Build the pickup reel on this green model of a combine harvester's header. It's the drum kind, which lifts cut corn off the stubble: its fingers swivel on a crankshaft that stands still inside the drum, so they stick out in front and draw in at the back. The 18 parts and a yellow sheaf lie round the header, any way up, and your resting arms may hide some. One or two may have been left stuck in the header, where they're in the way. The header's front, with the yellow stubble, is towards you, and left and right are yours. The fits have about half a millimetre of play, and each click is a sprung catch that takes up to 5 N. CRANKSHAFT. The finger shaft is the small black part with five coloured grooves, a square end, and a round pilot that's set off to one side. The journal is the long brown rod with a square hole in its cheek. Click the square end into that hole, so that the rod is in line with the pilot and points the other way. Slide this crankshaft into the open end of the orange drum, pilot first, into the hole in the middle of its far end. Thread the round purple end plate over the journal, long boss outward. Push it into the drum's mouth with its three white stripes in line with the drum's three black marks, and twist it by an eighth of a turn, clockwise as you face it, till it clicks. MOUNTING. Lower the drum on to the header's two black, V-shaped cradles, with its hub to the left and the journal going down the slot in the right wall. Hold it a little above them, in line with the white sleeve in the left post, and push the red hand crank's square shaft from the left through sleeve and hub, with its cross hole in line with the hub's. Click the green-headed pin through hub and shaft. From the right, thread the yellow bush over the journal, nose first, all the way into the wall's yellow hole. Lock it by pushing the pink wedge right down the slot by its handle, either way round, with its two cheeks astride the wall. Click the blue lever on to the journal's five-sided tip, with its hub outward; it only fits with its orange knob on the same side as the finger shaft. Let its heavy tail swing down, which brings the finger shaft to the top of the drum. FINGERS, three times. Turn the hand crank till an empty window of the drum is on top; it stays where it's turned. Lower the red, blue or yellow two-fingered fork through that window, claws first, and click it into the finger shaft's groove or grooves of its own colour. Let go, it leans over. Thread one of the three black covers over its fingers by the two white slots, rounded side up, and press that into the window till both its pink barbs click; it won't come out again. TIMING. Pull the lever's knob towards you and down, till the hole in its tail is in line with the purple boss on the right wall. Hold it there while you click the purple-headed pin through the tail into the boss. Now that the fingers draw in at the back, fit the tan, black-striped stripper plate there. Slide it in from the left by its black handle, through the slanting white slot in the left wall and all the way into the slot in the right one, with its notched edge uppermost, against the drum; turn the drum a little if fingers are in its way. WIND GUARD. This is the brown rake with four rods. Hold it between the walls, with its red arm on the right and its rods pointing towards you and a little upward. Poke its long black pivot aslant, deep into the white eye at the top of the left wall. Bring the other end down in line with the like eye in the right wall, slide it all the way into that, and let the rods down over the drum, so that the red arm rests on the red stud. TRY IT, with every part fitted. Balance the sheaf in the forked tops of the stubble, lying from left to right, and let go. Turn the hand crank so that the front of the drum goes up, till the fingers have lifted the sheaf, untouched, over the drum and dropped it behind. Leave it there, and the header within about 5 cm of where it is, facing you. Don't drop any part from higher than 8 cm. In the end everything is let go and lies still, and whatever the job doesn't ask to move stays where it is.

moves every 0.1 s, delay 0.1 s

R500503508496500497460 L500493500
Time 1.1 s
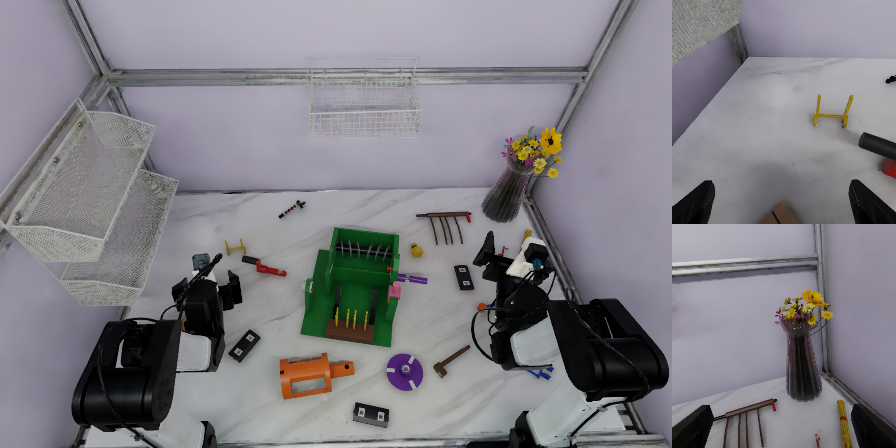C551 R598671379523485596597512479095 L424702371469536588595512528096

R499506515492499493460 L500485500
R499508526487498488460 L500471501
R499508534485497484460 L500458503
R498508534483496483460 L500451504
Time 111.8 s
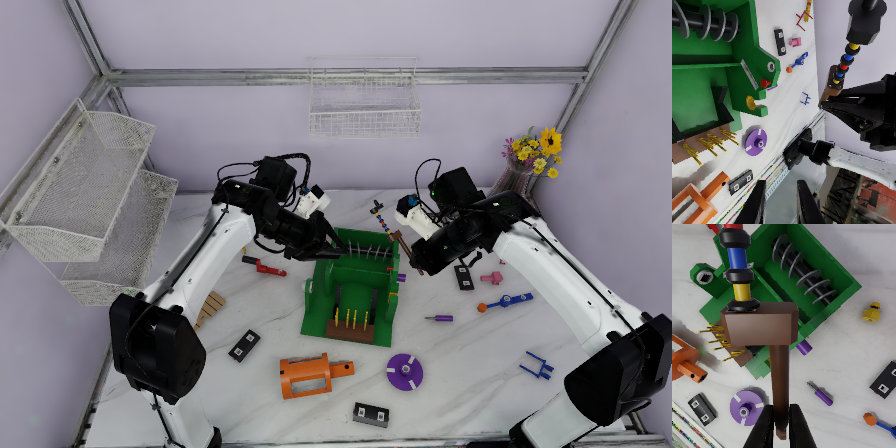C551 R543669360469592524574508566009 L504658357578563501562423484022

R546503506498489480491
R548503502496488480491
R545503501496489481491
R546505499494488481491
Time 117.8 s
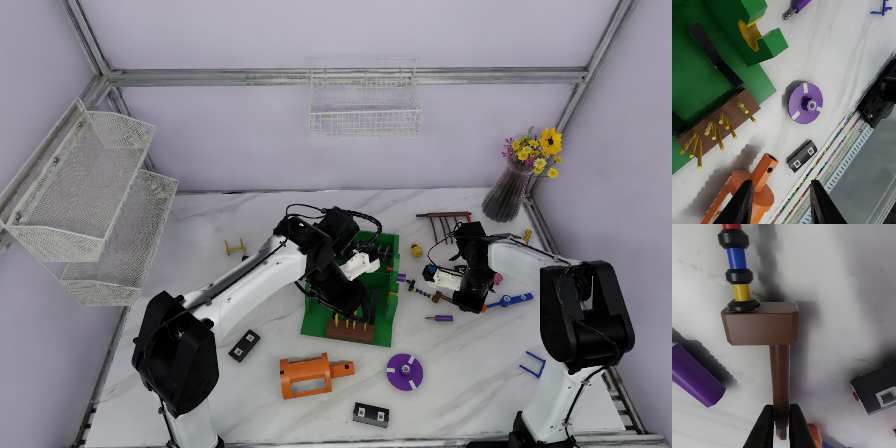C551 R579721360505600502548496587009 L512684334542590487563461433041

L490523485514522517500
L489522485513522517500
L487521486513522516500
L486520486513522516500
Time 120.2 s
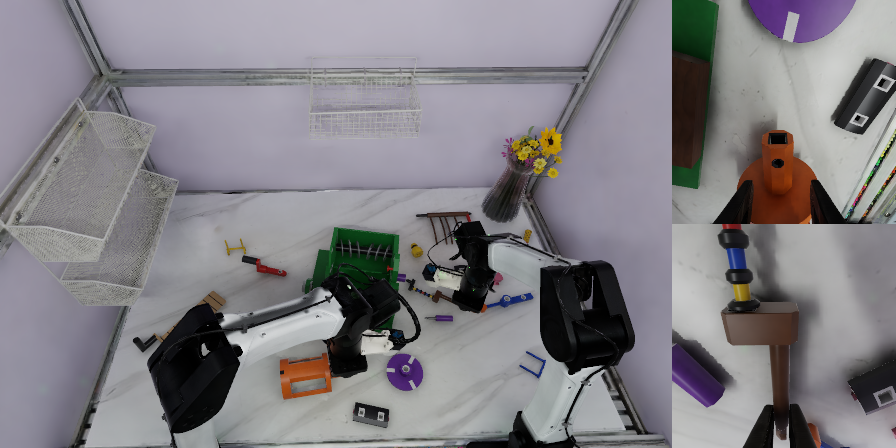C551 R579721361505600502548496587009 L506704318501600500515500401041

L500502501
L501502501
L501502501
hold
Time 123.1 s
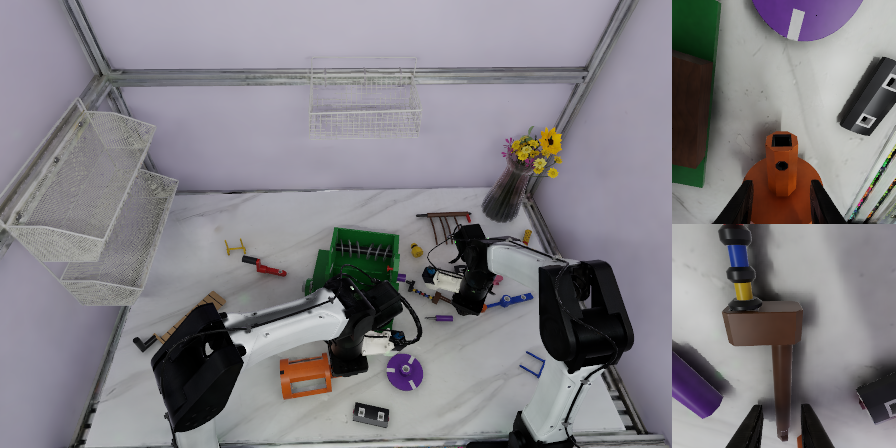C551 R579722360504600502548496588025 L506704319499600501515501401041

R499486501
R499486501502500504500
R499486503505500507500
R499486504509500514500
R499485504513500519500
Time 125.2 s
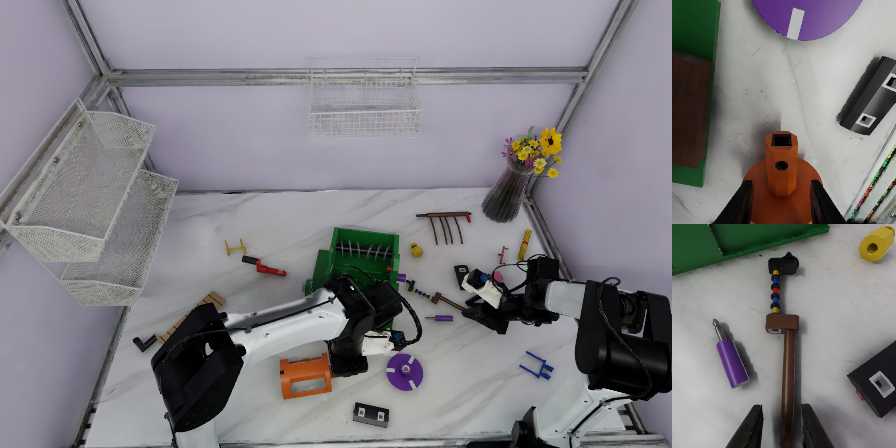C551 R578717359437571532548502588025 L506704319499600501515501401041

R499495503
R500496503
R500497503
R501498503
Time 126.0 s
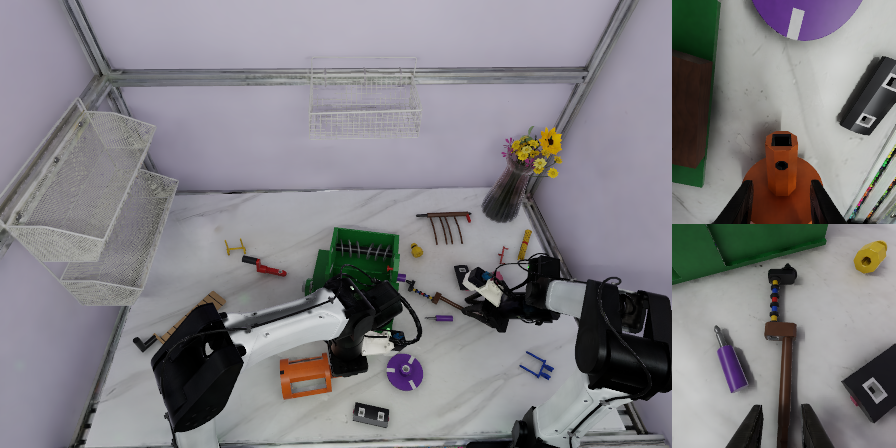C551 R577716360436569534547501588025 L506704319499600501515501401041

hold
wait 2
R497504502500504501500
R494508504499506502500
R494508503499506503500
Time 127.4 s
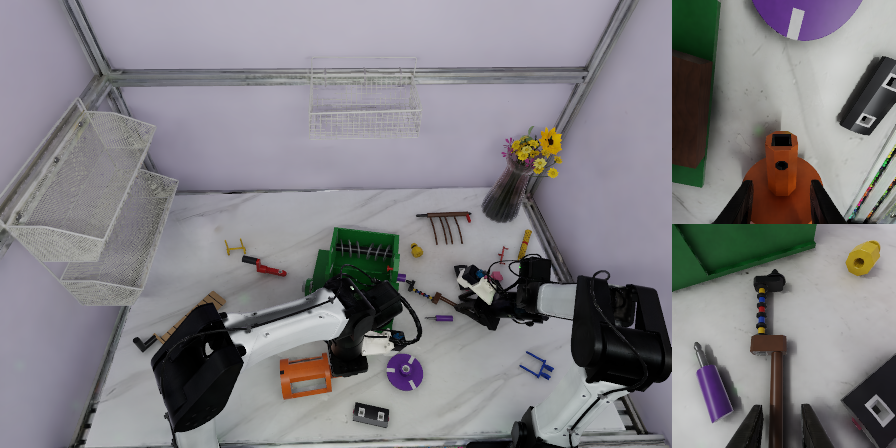C551 R574719363435567537552502586025 L506704319499600501515501401041

R496508498
R497507497
R498507497
R499508496
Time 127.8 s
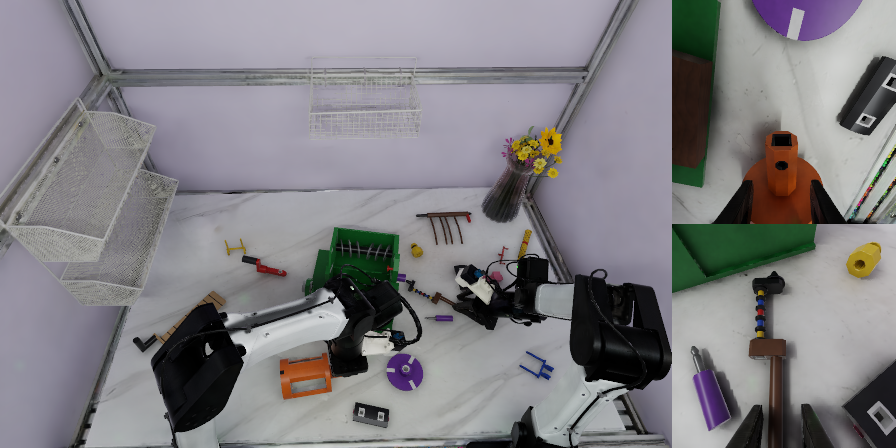C551 R574719364435566538552502585025 L506704319499600501515501401041

R499508496
R499506496
R500504498
hold
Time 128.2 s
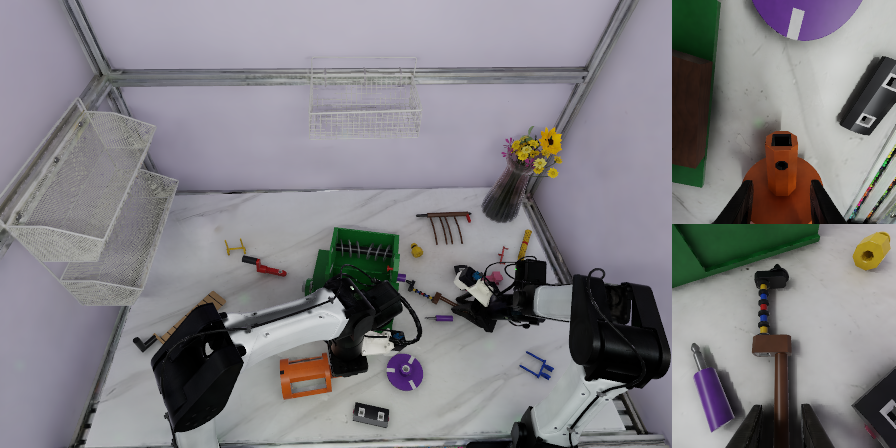C551 R573721362436567537552503585025 L506704319499600501515501401041

hold
hold
hold
R500500499500500500475
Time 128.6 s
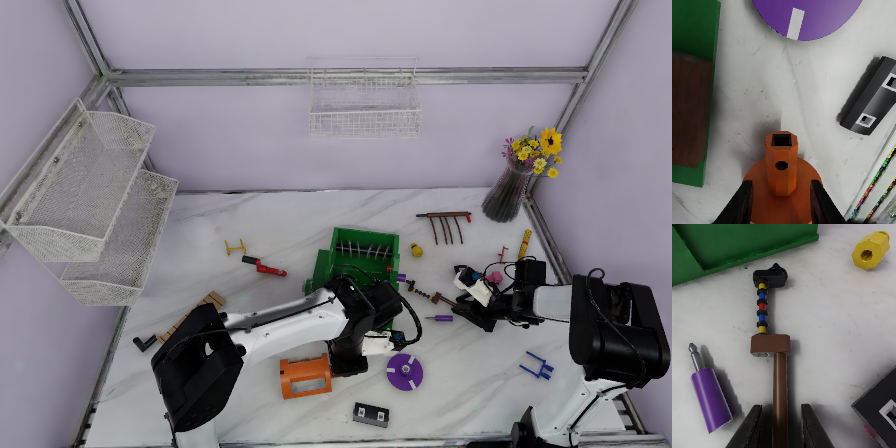C551 R573721363436567537553503585025 L506704319499600501515501401041

R500500499500500500475
R500500499499500500490
R500500499499500500491
R500500499499500500491
R500500499499500500491
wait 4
L500508499
L499515499
L499516500
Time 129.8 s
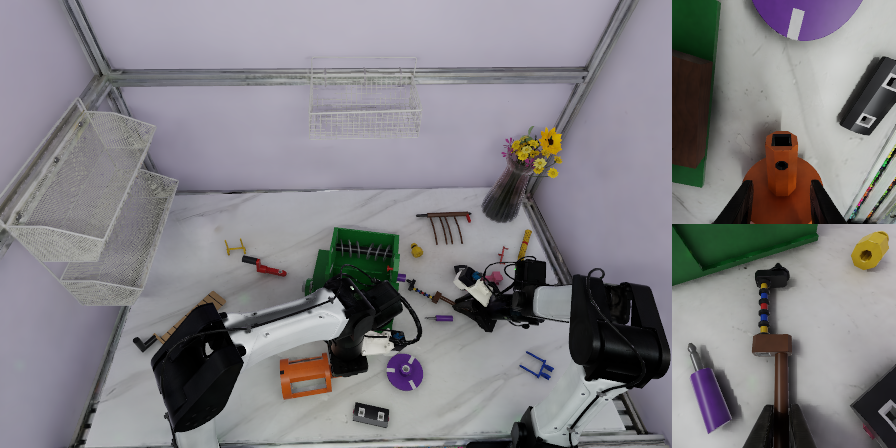C551 R573721363436567538553502585009 L506705319499600501515501401041

L498519500
L501518501
L500519500
L500519500
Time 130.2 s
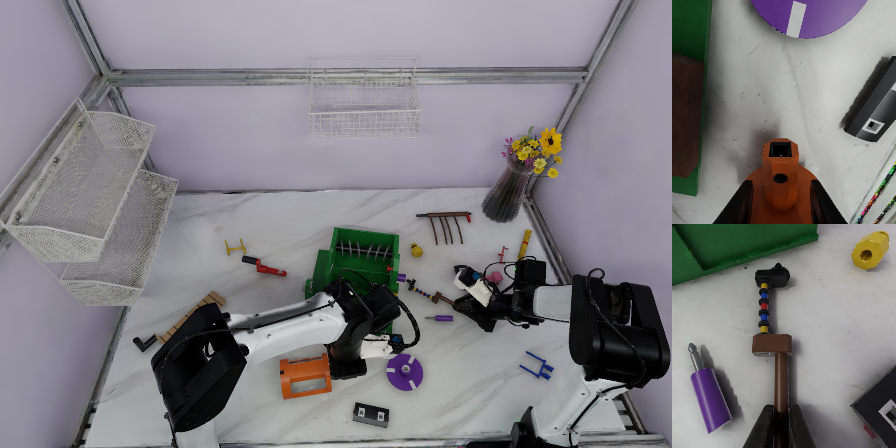C551 R573721363436568537553503585009 L505708318500600502515502401041

L500519500
L500520500
L499520499
L498521499498500502500
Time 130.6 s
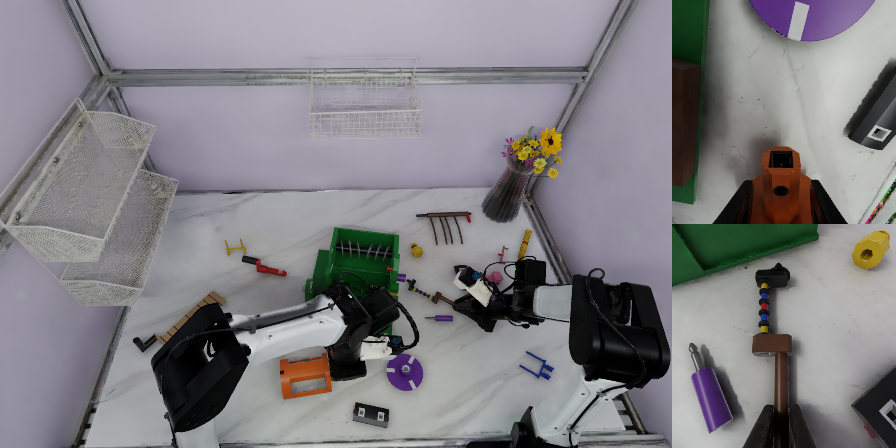C551 R573721363436568537553503585009 L506710319501600502515502401041

L498519499498500503500
L498516499498500503500
L498514498498500503500
L498513498
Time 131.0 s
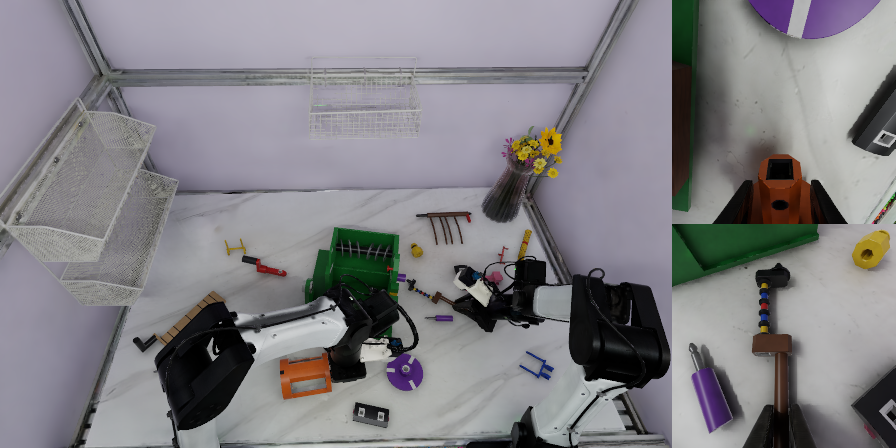C551 R573721363436568537553503585009 L506712319500600502515502401041

L498512498
L498512499
L498511498
L498507499
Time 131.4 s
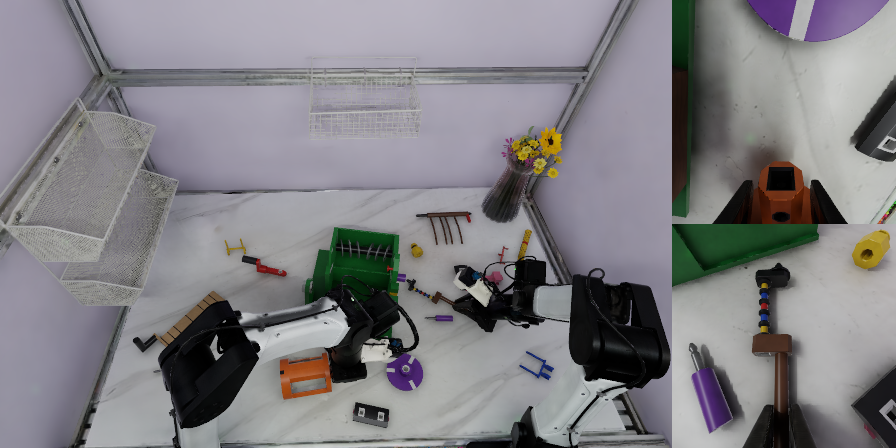C551 R573721363436568537553503585009 L506714319499600501515501401041

L499503499
hold
hold
hold
L499500500500500500460
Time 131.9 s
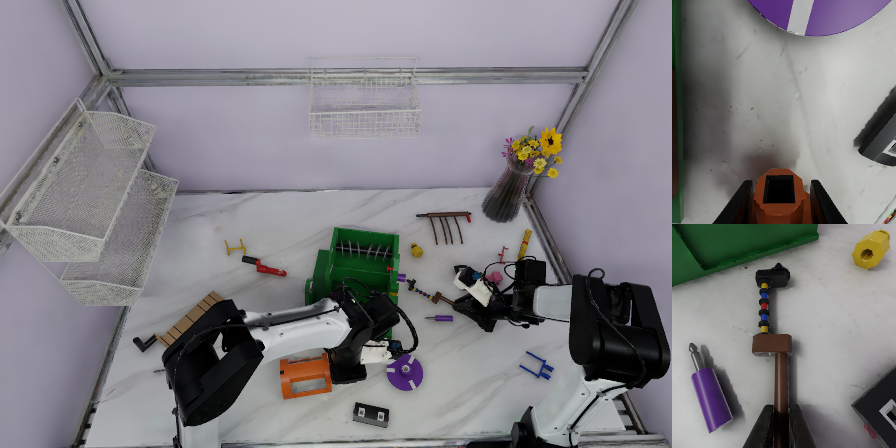C551 R573721363436568537553503585009 L505715318499600501514501401041

L499500500500500500460
L499500500500500500475
L499500499500500500475
L499500499500500500475
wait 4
L499492500
L499485500
L498475501499497499490
L498465502498493498490
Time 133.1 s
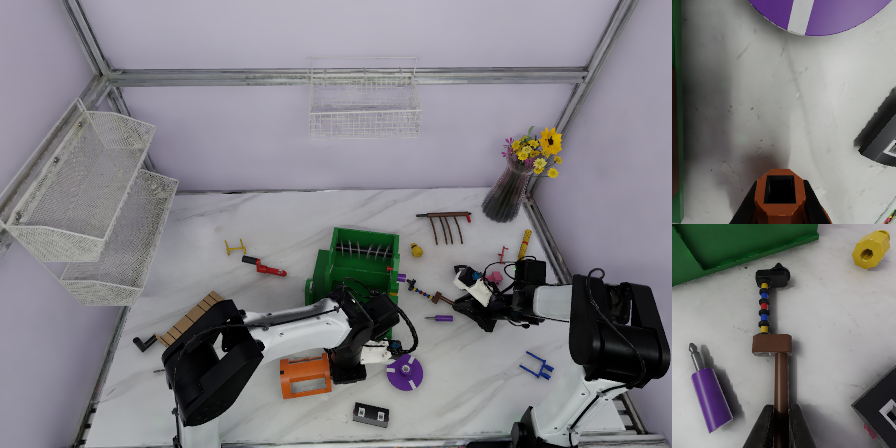C551 R573721363436568537553503585009 L505715318497600500514500401026

L498463506497486496490
L498464509496479494490
L496469508495475494490
L495473506494473494490
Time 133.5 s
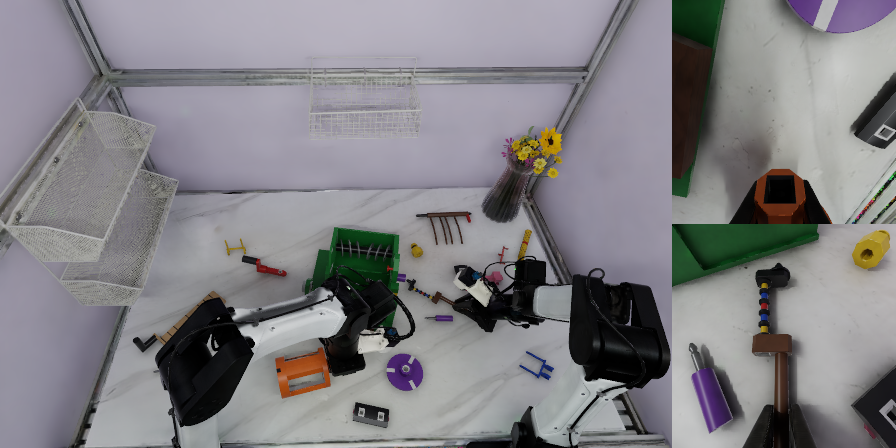C551 R573721363436568537553503585009 L504709320499600497526498404026

L497473505493473493490
L498471506493472492490
L499470507493472492490
L500470507493472492490
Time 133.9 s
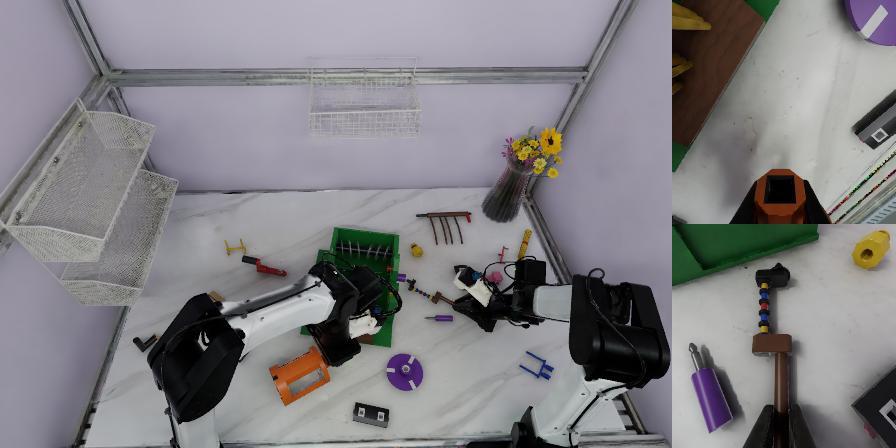C551 R573721363436568537553503585009 L501706323503600491550491414026

R501493499 L500470506493472492490
R502486499 L499470506493472492490
R504474500 L499469506492472492490
R504462502 L499469506492472492490
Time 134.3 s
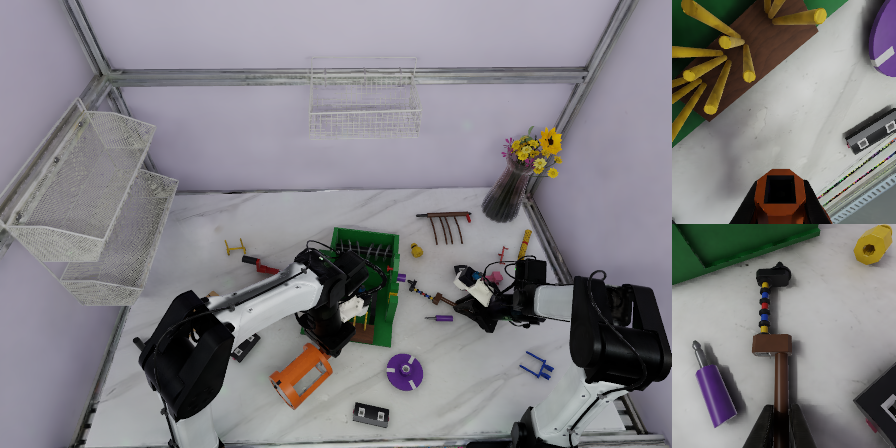C551 R574720361438570535553505585009 L498702326511598486573482434026

R503452507503499502491 L500470505493475493490
R503449508503499503491 L500472503493477493490
R502451508501499503491 L501473502494479494490
R500452504500499503491 L501474503494480494490
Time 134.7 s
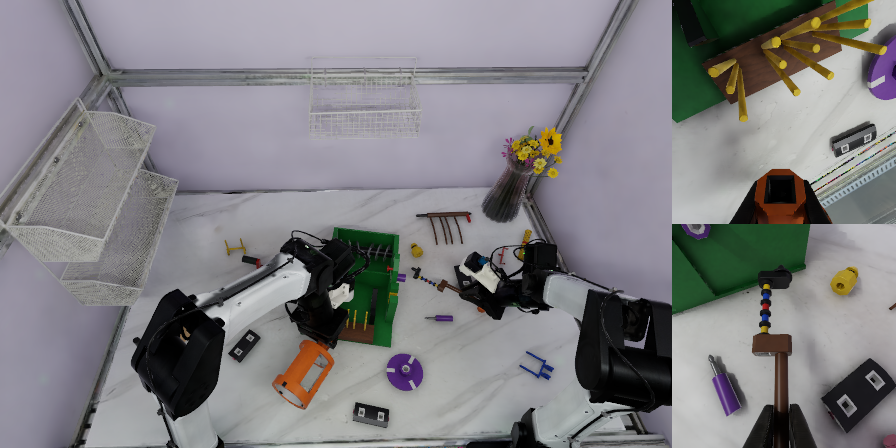C551 R575706365439570538553501585009 L497699328518597482585476454026

R498451500499499503491 L501474504495481494490
R497449497500499503491 L501474504495482493490
R497461496500499503491 L502476503496486494490
R494462494500498502491 L502476503496486494490
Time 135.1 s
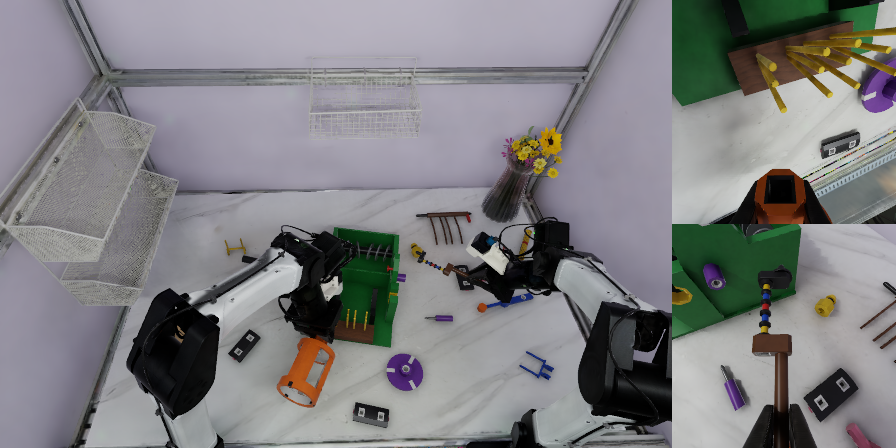C551 R576691367439570538553500585009 L495697330522595480591473470026

R492460492499497501491 L502476503496485493490
R490452492501496500491 L501476504495483493490
R490458494502496500491 L501477503496486494490
R483462490502493496491 L501478503496485494490
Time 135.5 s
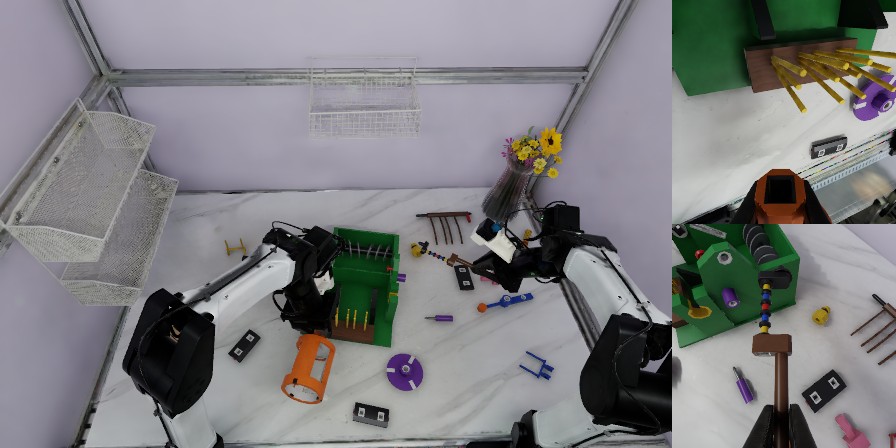C551 R575680366440571537552499586009 L494695332527594480594470483026

R478466487501491492491 L501478503495483493490
R478467488502490491491 L501478504495483493490
R477469490505489488491 L499479506493480493490
R476475491505488486491 L499481506492478493490
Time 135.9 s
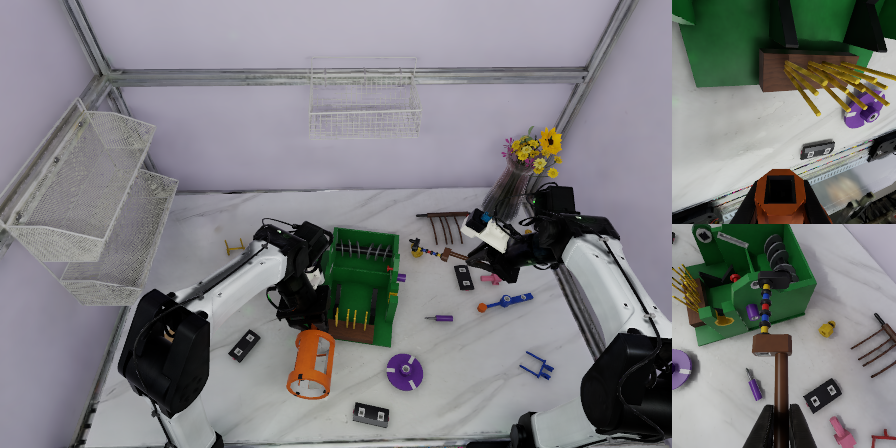C551 R568671363445577532543493590009 L493694334532592479594467499026

R473481492506486483491 L498483507490475492490
R473484494507485482491 L498485507490474492490
R476486496509486481491 L498487507489474491490
R477487497509486481491 L498488507489474491490
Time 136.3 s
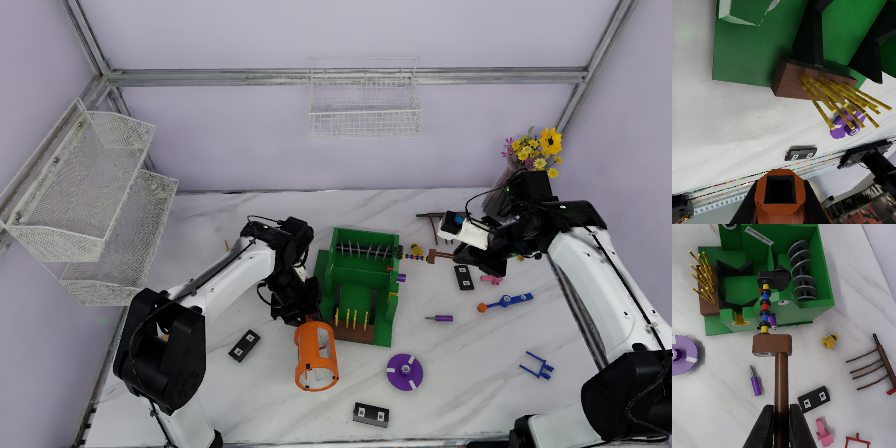C551 R558666360455585528524481595009 L489694337540589479591466525026

R477487498510486482491 L499489509489474490490
R477486499511487482491 L499490509489474490490
R477486499511487482491 L499490510489474490490
R476485498512487482491 L499490510489474490490
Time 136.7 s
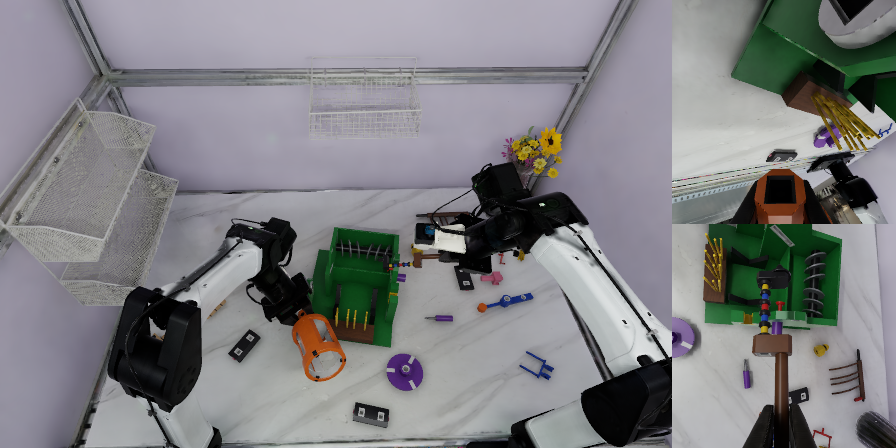C551 R551662357466589531506469595009 L486696339547586480581467548026

R476482498513487483491 L499490511489475489490
R477481497514487483491 L498490511489475489490
R477478496515487483491 L498490511489475489490
R476477494515488484491 L498490511489475489490
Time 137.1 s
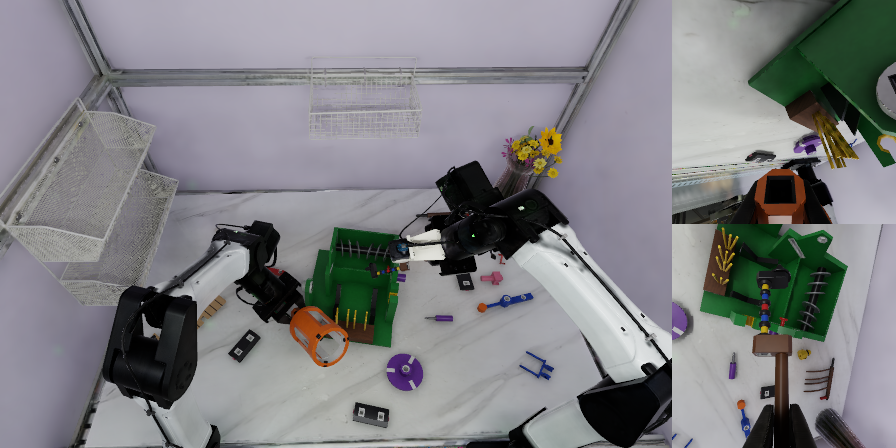C551 R542656354476589538483458589009 L483698342556581483565470570026

R476476493516488484491 L498489511488475488490
R477475492517488485491 L497488511488476487490
R478473490518488486491 L497487511489476487490
R478471489519489486491 L497488510489477487490
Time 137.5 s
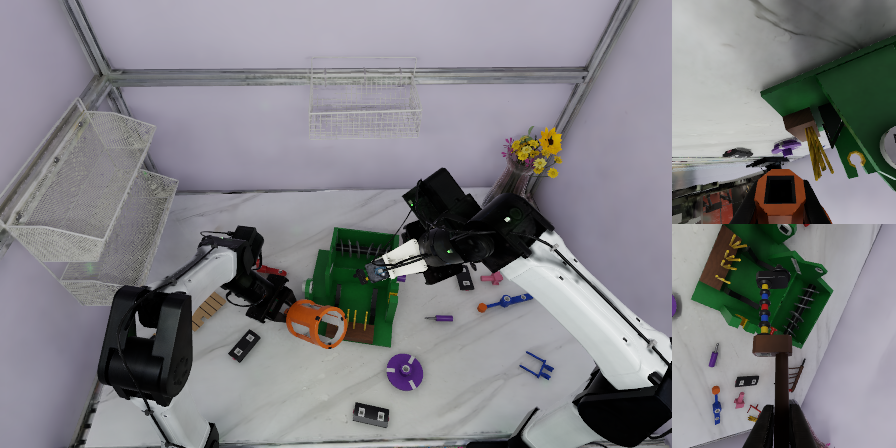C551 R533649349482586549462449577009 L479700344564576488544477587026

R478468487520489487491 L498487509490480488490
R478468487520490488491 L499485509492483488490
R486477493515494491491 L502483508495488490490
R487478492515494492491 L503483506496490491490
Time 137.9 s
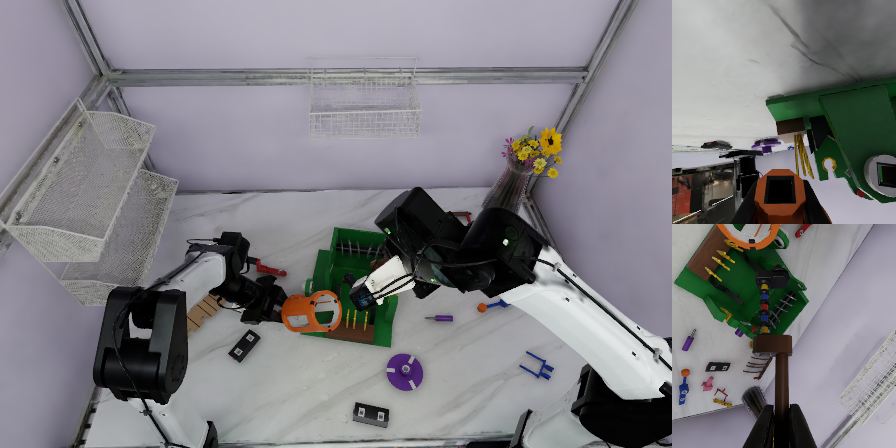C551 R525639342484577561444441559009 L476702346570571493525485596026

R485477488517493492491 L503483505496491491490
R486481490514494494491 L503484504497493492490
R485491491514495496491 L504484504499495493490
R488502494514497497491 L506483504501497493490
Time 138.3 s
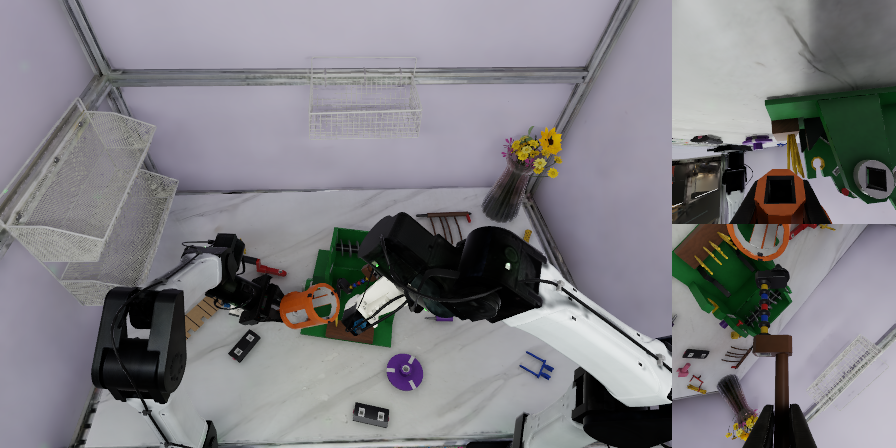C551 R521633336483569570434439544009 L475702347573569495517489598026

R491513498511498499491 L506484503501498494490
R492513499508499502491 L506484502501499494490
R494507505506501506491 L505484502501499494490
R494498507505502508491 L505485502501499495490
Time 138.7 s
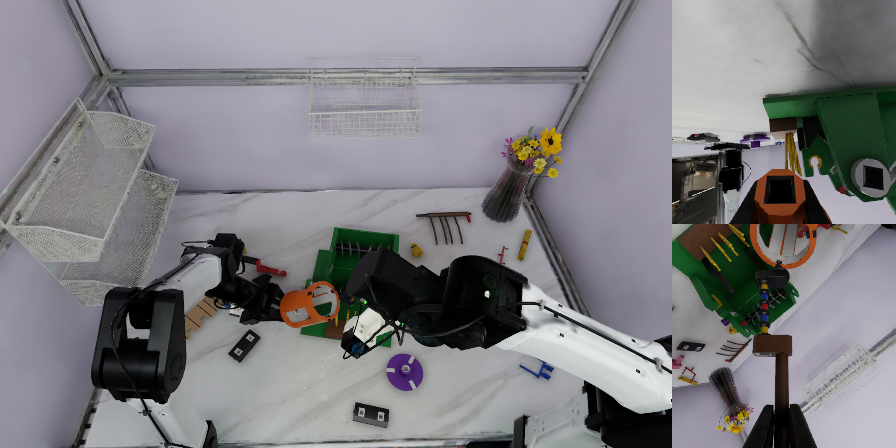C551 R520641334487566574428442538009 L475701347574567496516489598026

R492499506504501508491 L503488502501499496490
R491500506504501507491 L502492502
R492502505503501506491 L500495502
R492502505503501506491 L499498501
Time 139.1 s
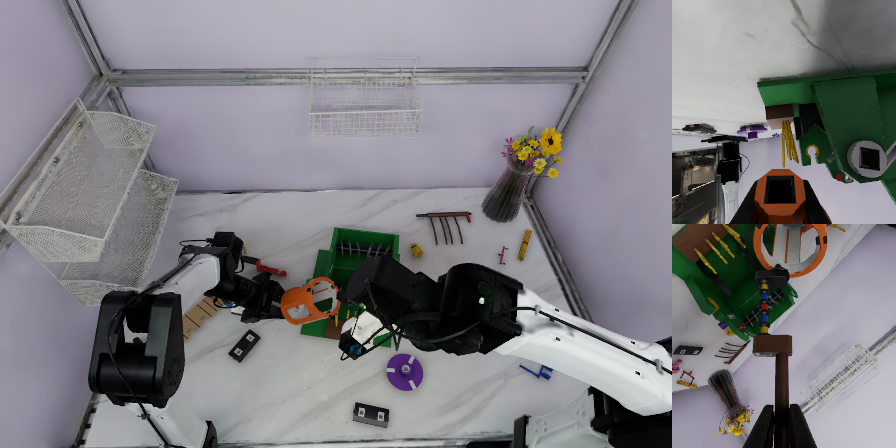C551 R520643334486565575429441538009 L476698347577564497515487598026

R491500505503501506491
R490501505503500506491
R490500505503500506491
R491499505503500505491
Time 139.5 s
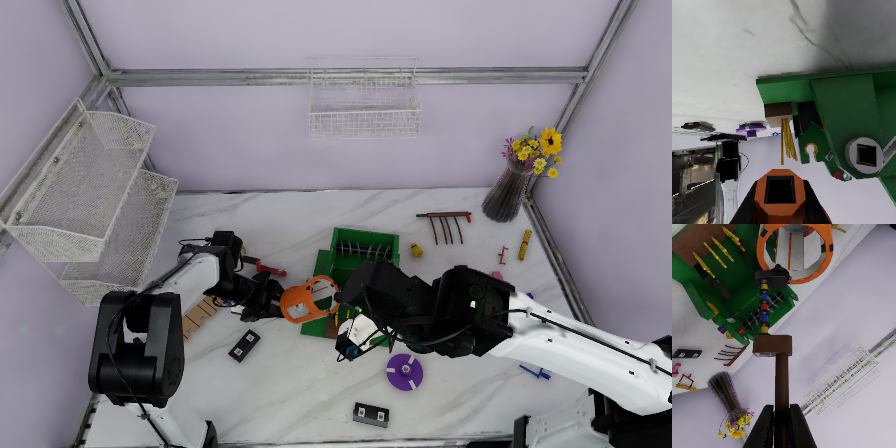C551 R518646335485564575429440537009 L476698347577564497514488598026

R493496504502501505491
R494494504502501505491
R495495504502501505491
R495494503502501505491
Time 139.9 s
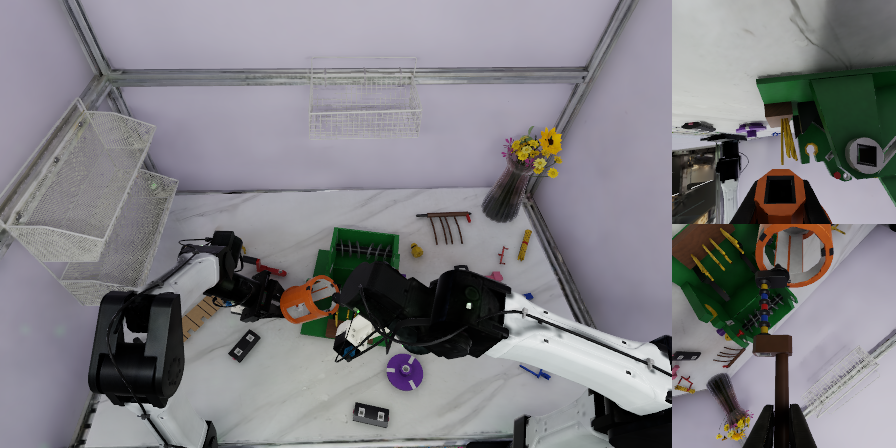C551 R518646335485564575429440537009 L476698347577564497514488598026

R495495504502501505491
R495495503502501504491
R497496502502501503491
R499498502
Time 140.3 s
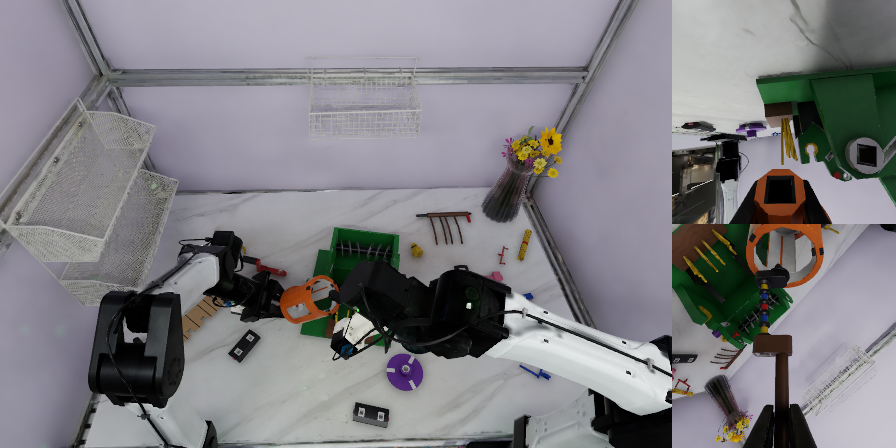C551 R516645336483562576431437537009 L476698347577564497514488598026

hold
hold
hold
R501502499
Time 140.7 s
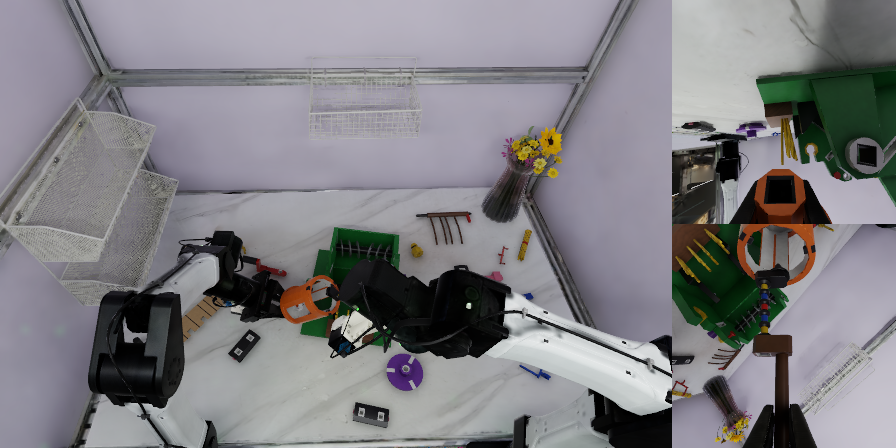C551 R516645336483561577432436536009 L476698347577564497514488598026

hold
hold
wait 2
R501504500500499504491
R501509501501498507491
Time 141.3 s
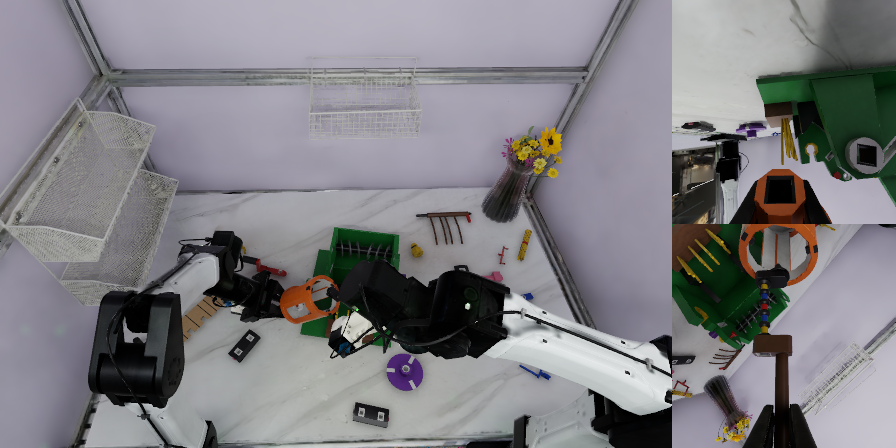C551 R516646336483561577433436536009 L476698347577564497514488598026

R495512503501498507491
R486511505501498506491
R478510507500498505491
R477515507499498503491
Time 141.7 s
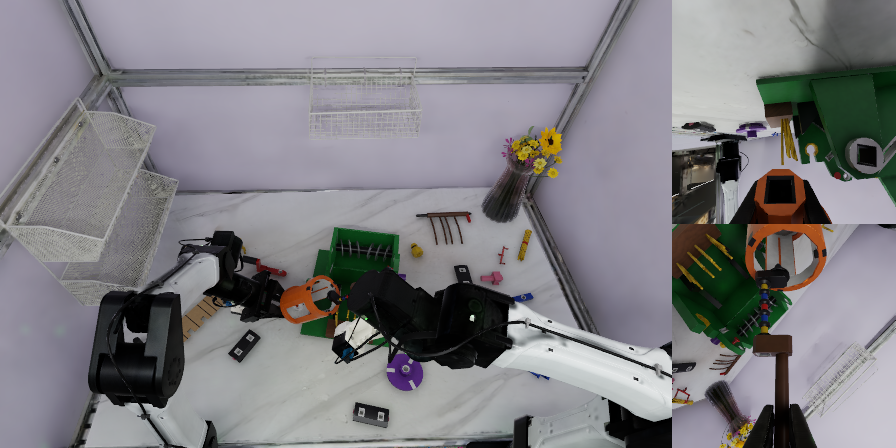C551 R516649336480559578436432535009 L476698347577564497514487598026

R476520507
R476524507
R477523507
R477522506
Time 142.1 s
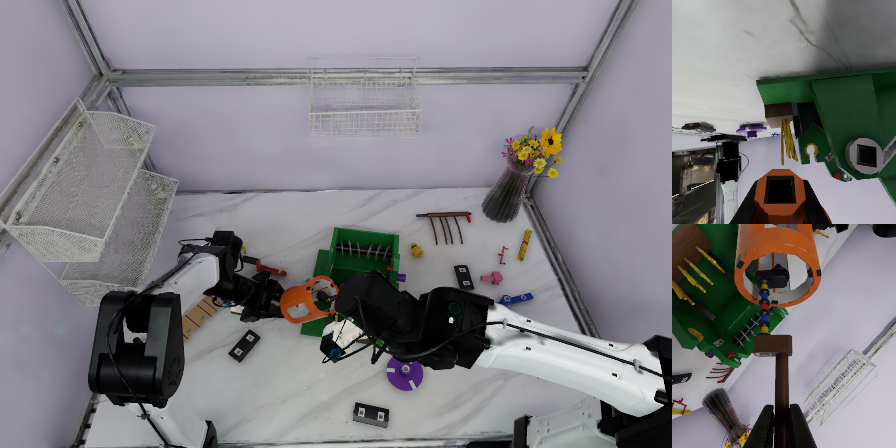C551 R511654337479559578436431535009 L476698347577564497514487598026

R482516505
R483515504
R484515504
R484516504
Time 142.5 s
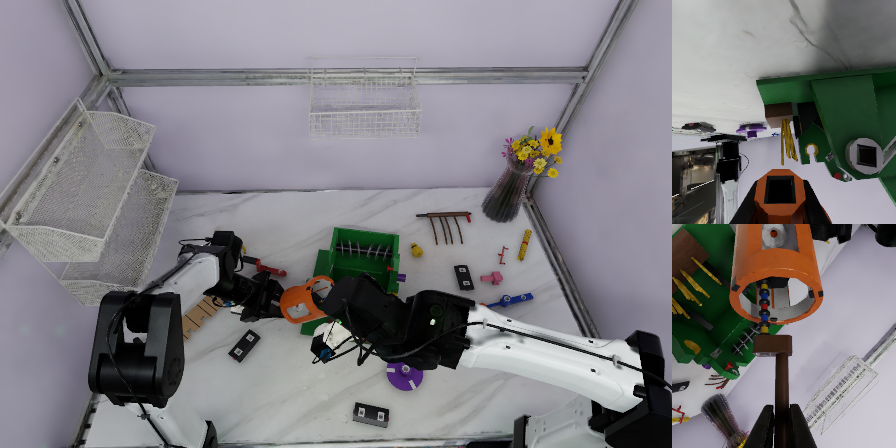C551 R508657338479559578437431535009 L476698347577564497514487598026

R486516503
R487515503
R487514503
R489513502
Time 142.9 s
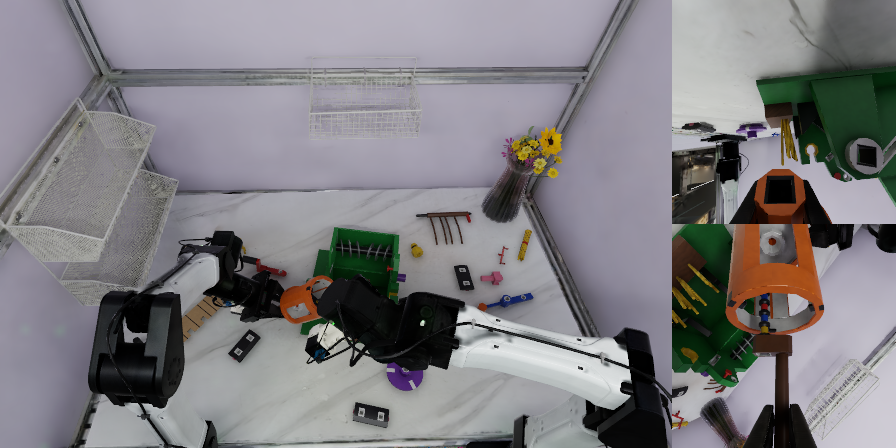C551 R506659339479558578437431535009 L476698347577564497514487598026

R489514502
R489515502
R489513502
R491512502
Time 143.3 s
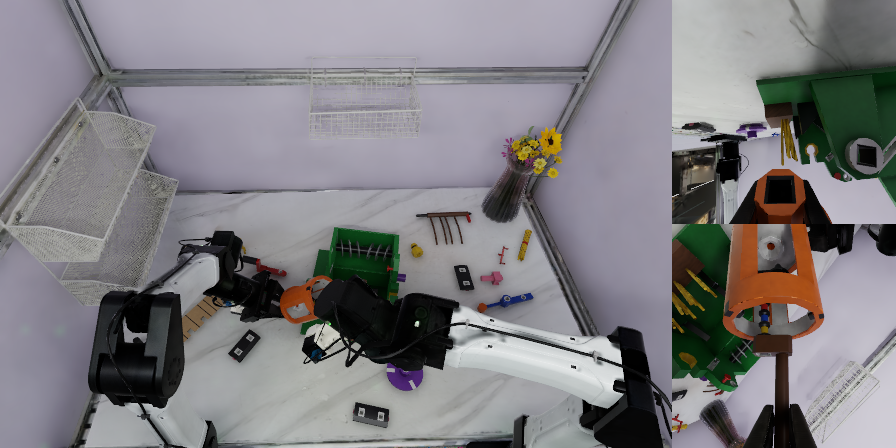C551 R504661340479558578437430535009 L476698347577564497514487598026

R492510502
R493509501
R493509501
R493510501
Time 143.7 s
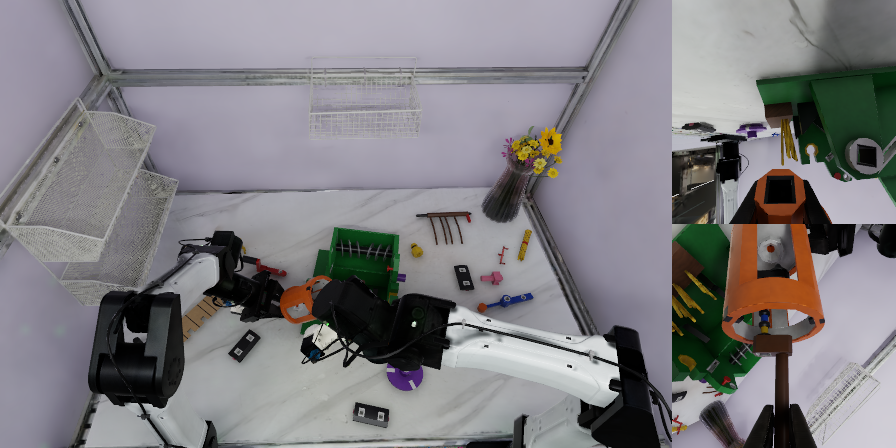C551 R504661340478559578437430535009 L476698347577564497514487598026

R494508501
R496505500
hold
hold
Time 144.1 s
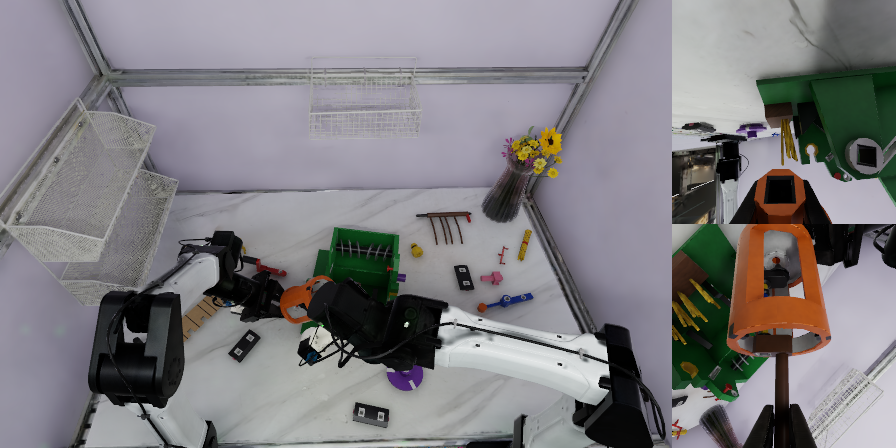C551 R502663340478560577436432535009 L476698347577564497514487598026

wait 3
R501502500501501499491
R500504500502502499491
R498506501
R497508502
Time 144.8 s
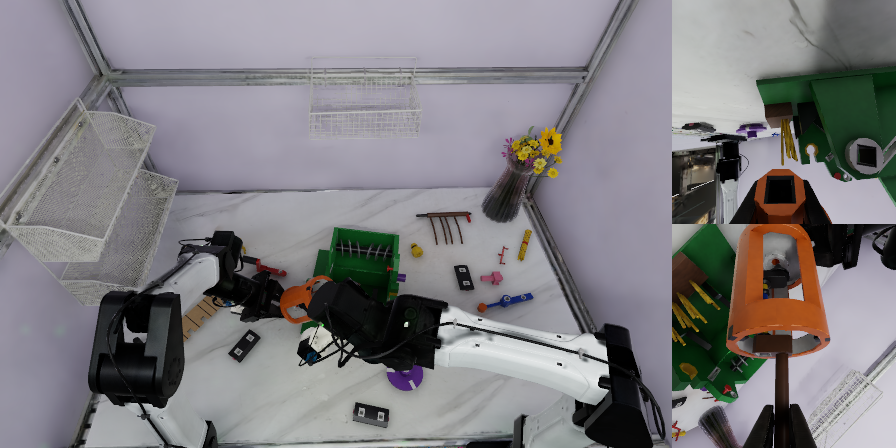C551 R502664340478560577436432535009 L476698347577564497514487598026

R497507502
R499504502
hold
hold
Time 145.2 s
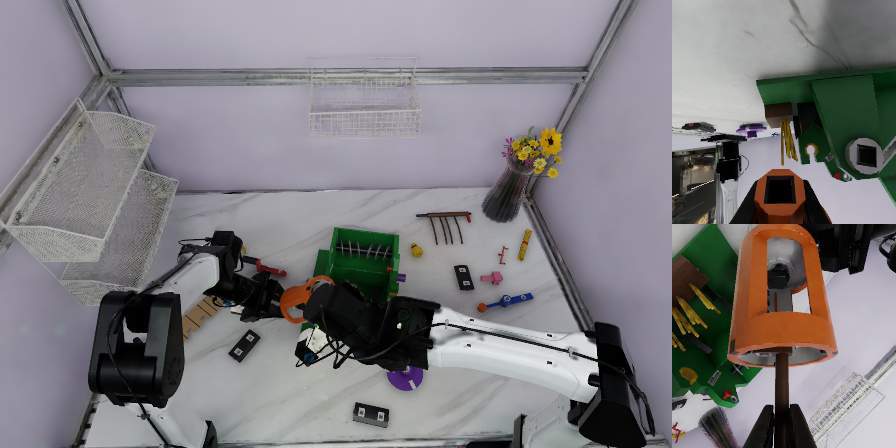C551 R501666340478560577436432535009 L476698347577564497514487598026

hold
hold
hold
hold
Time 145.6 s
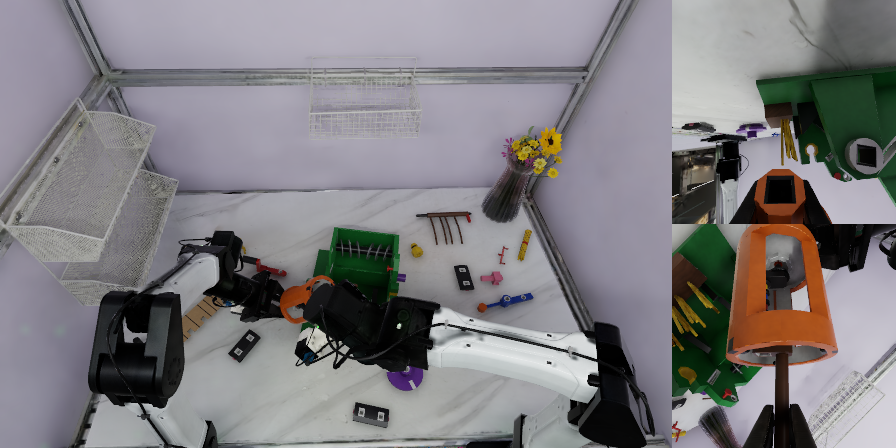C551 R501666341479559578436432535009 L476698347577564497514487598026

hold
hold
hold
R499500498
